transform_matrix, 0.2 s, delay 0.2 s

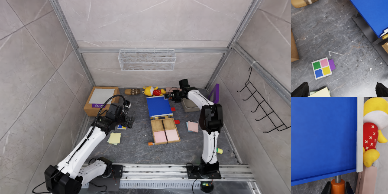R 522 -149 115, 39 47 -79, 86 12 50, 19. L 275 183 212, 58 -26 -77, -41 -91 0, 93. Camera -122 54 892, 65 1 -76, 1 -100 0
right matrix: -0.331 0.860 0.388 0.522 0.873 0.123 0.471 -0.149 0.358 0.495 -0.792 0.115; gripper: 0.019
left matrix: 0.702 -0.409 0.583 0.275 -0.316 -0.913 -0.259 0.183 0.638 -0.003 -0.770 0.212; gripper: 0.093

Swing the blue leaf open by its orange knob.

right matrix: -0.334 0.857 0.393 0.524 0.875 0.127 0.467 -0.150 0.350 0.500 -0.792 0.102; gripper: 0.036
left matrix: 0.703 -0.409 0.582 0.275 -0.316 -0.913 -0.259 0.183 0.637 -0.002 -0.771 0.212
